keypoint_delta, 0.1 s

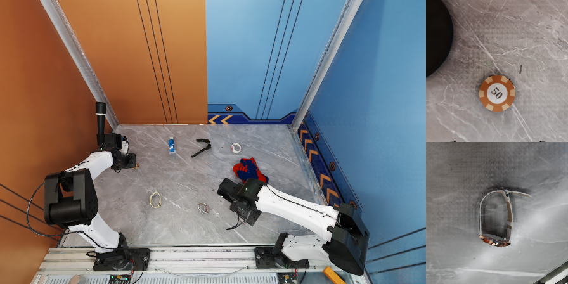R 135 750 276, 12 98 16, 79 1 -62, 60. L -407 771 529, -8 88 47, 99 0 16, 49. Camera 855, 1 75 66, 100 -1 0

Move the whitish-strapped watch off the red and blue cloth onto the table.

R500499497501501503507499497 L500500500504500501496500499
